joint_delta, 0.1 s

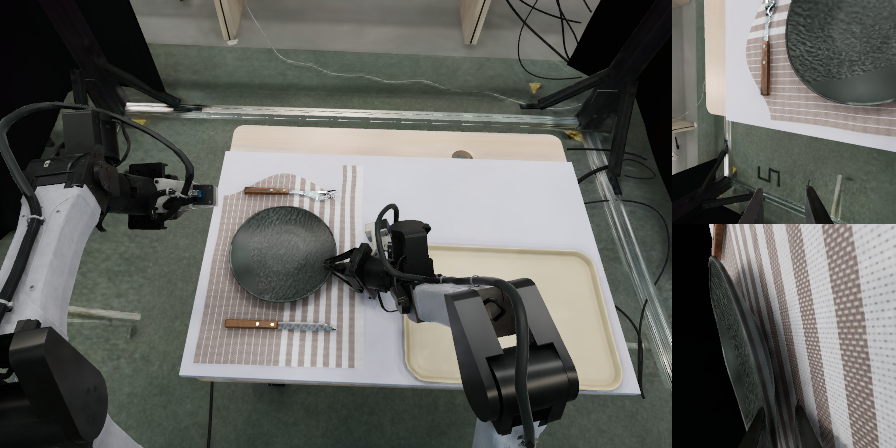R joints 14 118 52 22 -45 56, 394 -5 19, 32 82 -48, -18 -44 -88, 17. L joints 12 106 93 -54 25 99, 441 251 168, 45 -32 -83, -89 -4 -46, 25. Camera 58 -16 798, 48 1 -88, 4 -100 1

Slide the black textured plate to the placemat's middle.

R502494498506482500505 L500500500500500500499
